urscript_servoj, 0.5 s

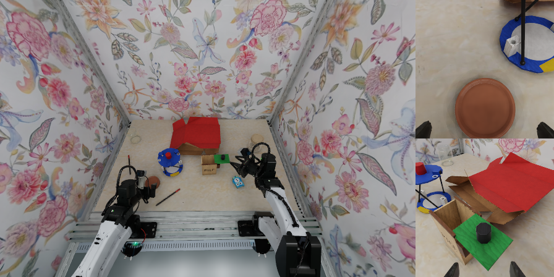R joints -2 53 29 -4 -46 -20, 284 -198 188, 65 69 -33, 73 -69 -1, 45. L joints -8 21 12 -31 0 0, 211 278 73, 77 -9 -63, -13 -99 -1, 94. Camera -121 -50 881, 63 -1 -78, -2 -100 0
servoj([-0.0434, 0.9212, 0.5051, -0.0639, -0.7977, -0.3474]) # right
rq_move(133) # right
servoj([-0.1354, 0.3624, 0.2132, -0.5324, -0.0085, -0.0021]) # left
rq_move(2) # left

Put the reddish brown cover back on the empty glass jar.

rq_move(132) # right
servoj([-0.1346, 0.3527, 0.2012, -0.5432, 0.0058, -0.0081]) # left
rq_move(0) # left
